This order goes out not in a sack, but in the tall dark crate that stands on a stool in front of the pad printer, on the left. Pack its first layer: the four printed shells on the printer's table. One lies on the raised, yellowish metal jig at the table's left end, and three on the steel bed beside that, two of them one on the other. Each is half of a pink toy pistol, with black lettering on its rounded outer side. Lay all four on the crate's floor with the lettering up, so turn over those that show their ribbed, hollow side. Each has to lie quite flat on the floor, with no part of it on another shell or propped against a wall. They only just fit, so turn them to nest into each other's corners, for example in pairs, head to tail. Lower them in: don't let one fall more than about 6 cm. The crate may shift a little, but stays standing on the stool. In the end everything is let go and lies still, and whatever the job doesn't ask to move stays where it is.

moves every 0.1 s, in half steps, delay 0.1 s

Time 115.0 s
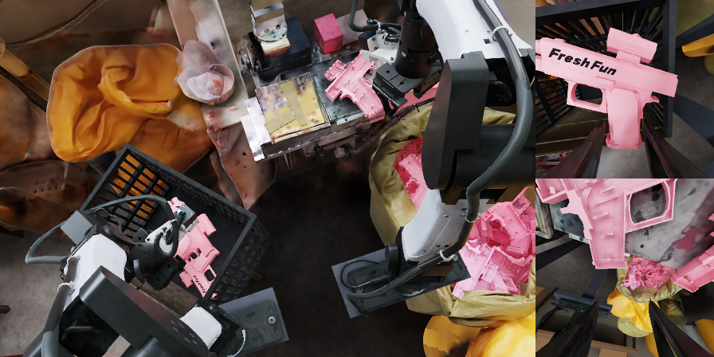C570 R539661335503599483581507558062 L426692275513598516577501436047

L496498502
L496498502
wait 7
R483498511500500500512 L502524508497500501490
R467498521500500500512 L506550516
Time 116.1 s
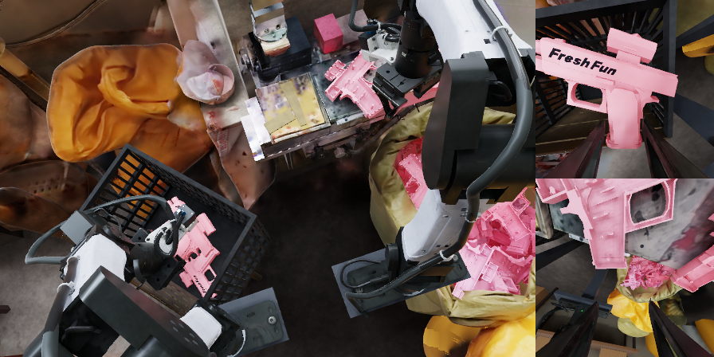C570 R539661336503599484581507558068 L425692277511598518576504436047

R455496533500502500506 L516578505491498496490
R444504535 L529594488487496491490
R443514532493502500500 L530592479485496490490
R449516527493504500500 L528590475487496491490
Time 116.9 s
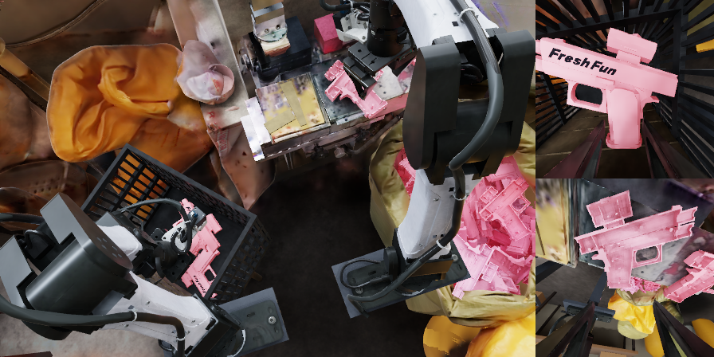C570 R529657345505599487581504558074 L423717281509598519576505436047

R484516499493502503500 L526584474488498492490
R484516499493500503500 L529584471487498491490
R484516499493500503500 L523580477490498493490
R484516499493500503500 L515578484491498496490
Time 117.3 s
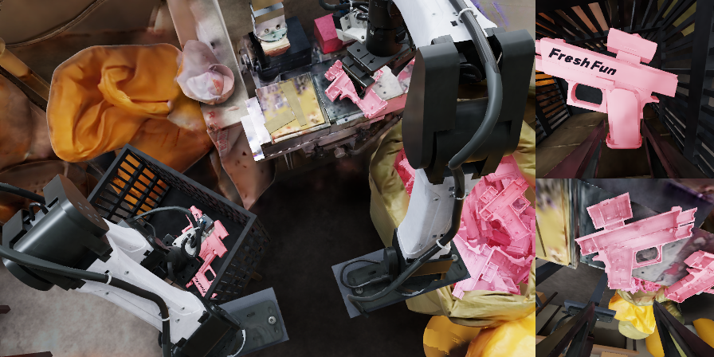C570 R528658345504599487582504558074 L425731279511598517576503436047

R486514500493500503500 L512576489492498497490
R491510499 L513576487492498497490
R496504499 L514576485492500497490
L515574484491500496490
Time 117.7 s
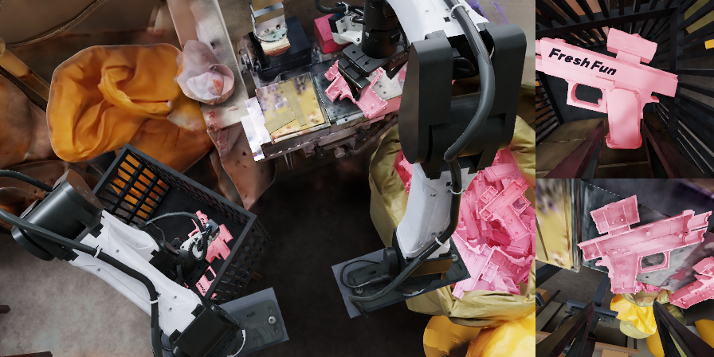C570 R527660345503599484582507557074 L425744280511598518577503436047

L515574484492500497490
L516572487492500497490
L522572485492500497490
L524570485492500497490
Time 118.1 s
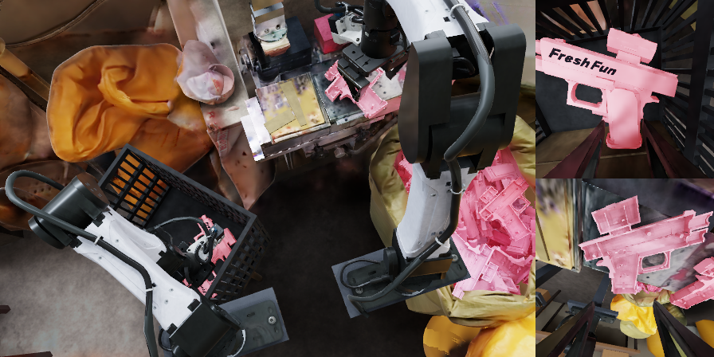C570 R526660345503599484582507557074 L425756280511598518576503435047

L523548484492498497490
L524542482491498496490
L519540489492498497490
L524544485492498497490
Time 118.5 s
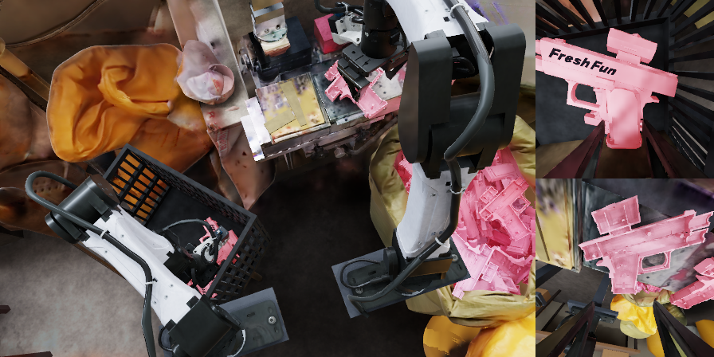C570 R526660345503599484582507557074 L426763281512598517576502435047

L522532485492498497490
L523526484492498497490
L520524484492498497490
L521526483492498497490
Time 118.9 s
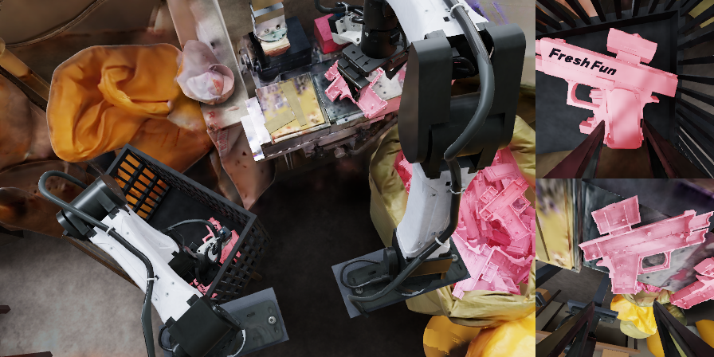C570 R526660345503599484582507557074 L426768282511598518576503435047

L522524481492498497490
L521522483494498498490
L521522483492498497490
L521522483492498497490
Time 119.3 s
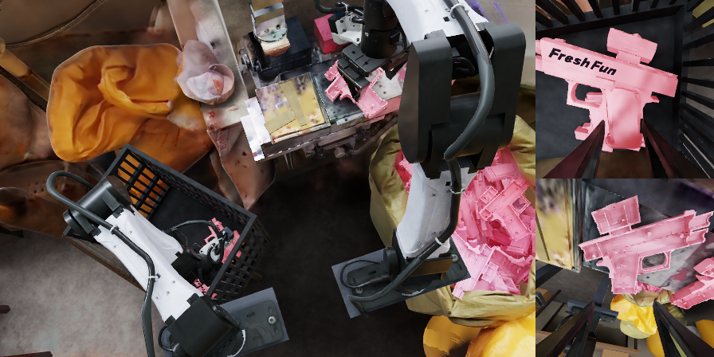C570 R526660345503599484582507557074 L427771282511598518576503435047

L519516482492498497490
L519510479492498497490
L516506482492498497490
L516506482494498498490
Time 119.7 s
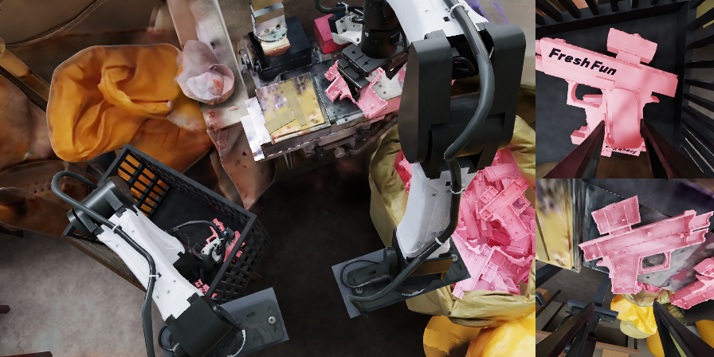C570 R526660345503599484582507557074 L427772282511598518577503436047

L515506481493498500490
L518506480492500497490
L516504479492500497490
L510502485494500498490
L508500488
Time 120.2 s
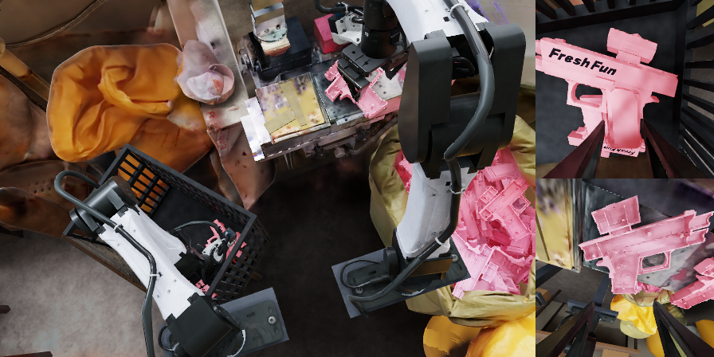C570 R526660345503599484582507557074 L428773281511598516577502436047

L508500491
L507500493
L507500493
L503498495
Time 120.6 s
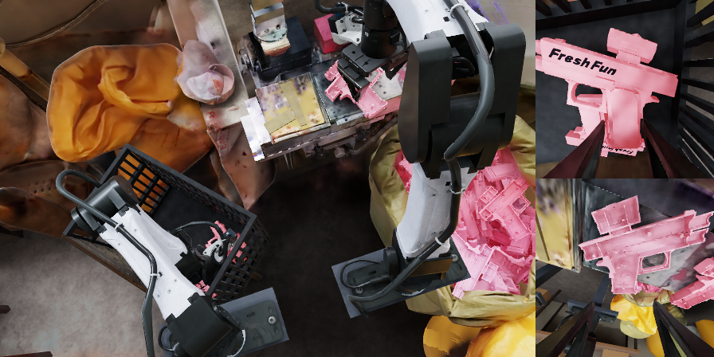C570 R526660345503599484582507557074 L429773280511598515577501436047

L502498497
hold
hold
hold
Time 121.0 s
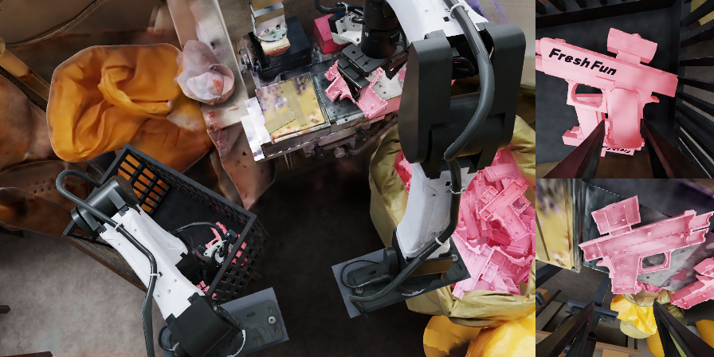C570 R526660345503599484582507557074 L429773280512598515577501436047

L502502504
L508504505501500498490
L513504509
L515506510501498496490
L514506512
L512508515503498495490
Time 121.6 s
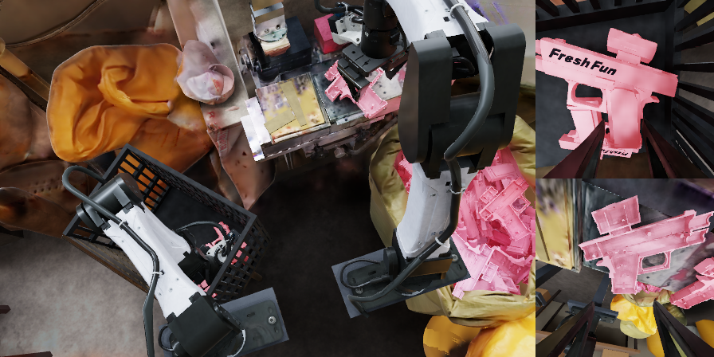C570 R526660345503599484582507557074 L432774280513598513576499435047

L510514514
L507518514
L505518515504498498490
L502518518
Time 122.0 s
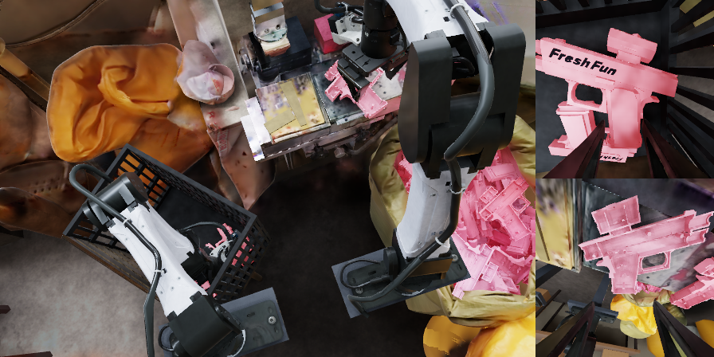C570 R526660345503599484582507557074 L434776279514598512577497436047

L500520519
L499516516
L495512518
L494510520506500499490
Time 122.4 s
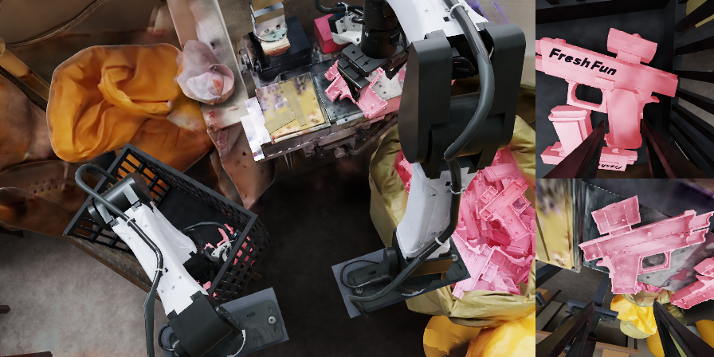C570 R526660345503599484582507557074 L434778280514598512577497436047

L494508520507502500490
L495506518506502499490
L497504515
L496504517506500499490
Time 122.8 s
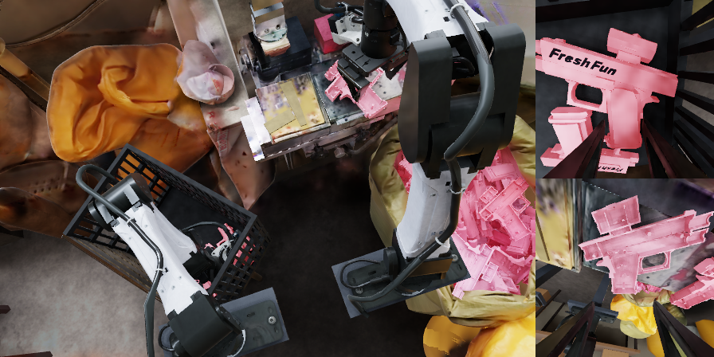C570 R526660345503599484582507557074 L434778280514598512577497436047

L496504517507500500490
L496504517507500500490
L498502513
L497500512
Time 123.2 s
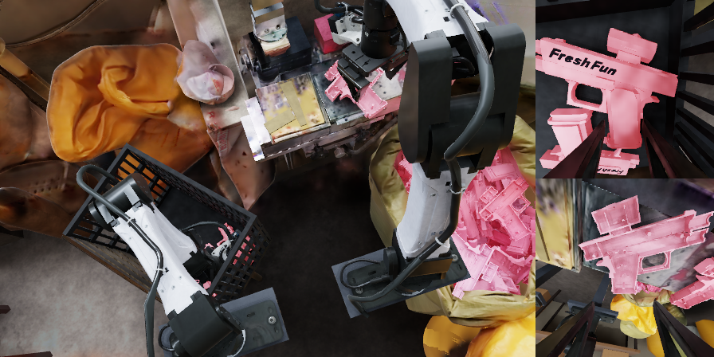C570 R526660345503599484582507557074 L434779281514598513577497436047

L499500509
L498500506
hold
hold
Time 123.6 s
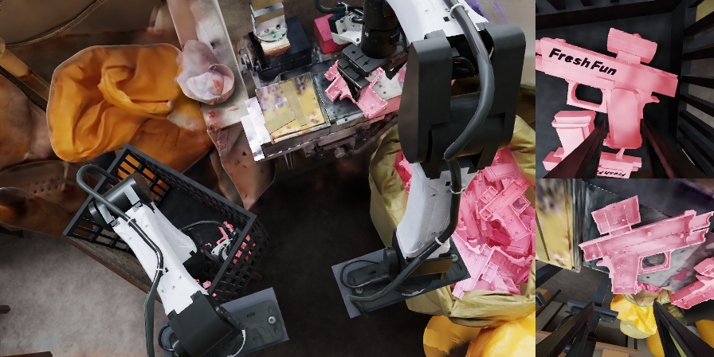C570 R526660345503599484582507557074 L433779282515598514577498436047

hold
hold
R501518496 L499498502500500500514
R500536493500496500500 L496498502500500500508
R500552488 L494496506
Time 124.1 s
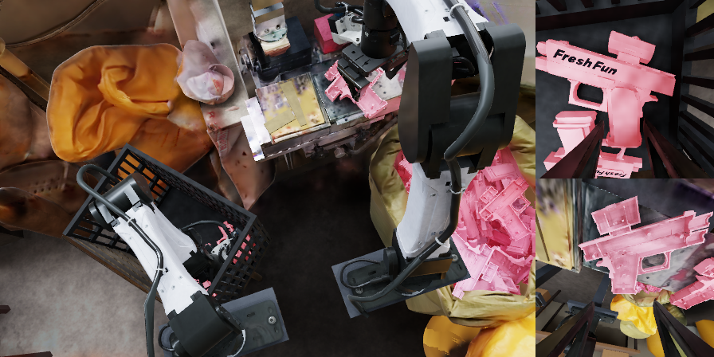C570 R526661346503599485582506557074 L433779282515598515577498436057

R499556483 L492496509502500501500
R498546484 L492490509
R498540484 L493484507
R500532486 L494472506
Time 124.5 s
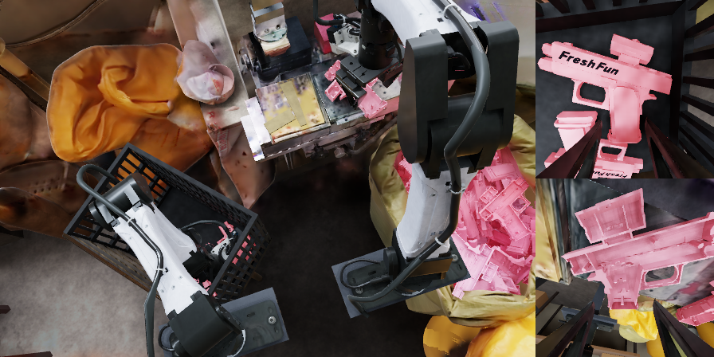C570 R526668345503599485581506558074 L433779282515598515577498436054

R502528487 L494462506
R502522487 L492448509
R500518488 L488442511
R502516487 L486432507
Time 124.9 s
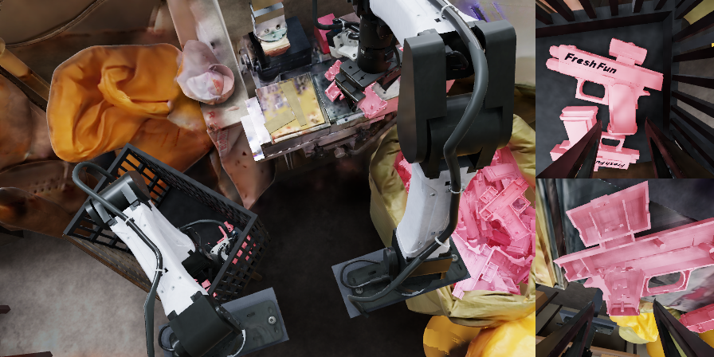C570 R526669345503599485581506558074 L433773282515598515577498436054

R500516488 L483426503
R500516488 L484422499
R500514488 L479420499
R502510489 L482418498
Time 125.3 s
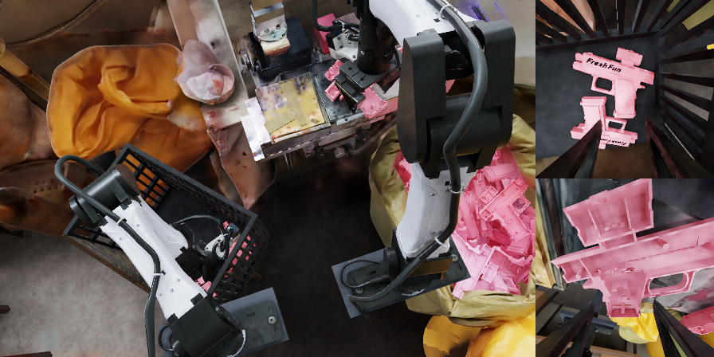C570 R526670344503599484581507558074 L432762282515598515577498437054

R501506496 L484418499
R501504498499500502460 L488418500
R500500500500500500460 L491418499
R501500498500500500479 L491416499
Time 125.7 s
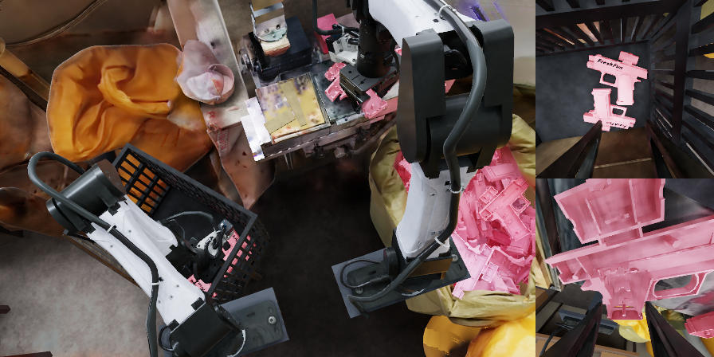C570 R526671343503599483581507558047 L431750282515598515577498436054

R501500498500500500486 L491416499
R498472496500500500486 L490414501
R494444494500500500486 L493416500
R481428492507496507490 L493416500
